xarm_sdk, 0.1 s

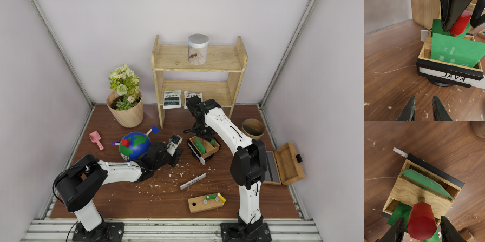R 379 -152 154, 19 -15 -97, -52 -85 3, 46. L 337 -30 102, 65 -62 -44, -69 -72 0, 25. Camera -125 -42 883, 64 0 -77, 0 -100 0
right.set_servo_cartesian([378.7, -151.6, 153.5, 178.4, -13.9, -31.0])
right.set_gripper_position(420)
left.set_servo_cartesian([337.3, -29.7, 102.4, 179.9, -64.1, -43.9])
left.set_gripper_position(224)

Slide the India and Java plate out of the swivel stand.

right.set_servo_cartesian([387.4, -150.0, 152.5, 179.3, -14.6, -15.7])
right.set_gripper_position(431)
left.set_servo_cartesian([337.3, -29.7, 102.3, 180.0, -64.1, -43.9])
left.set_gripper_position(231)
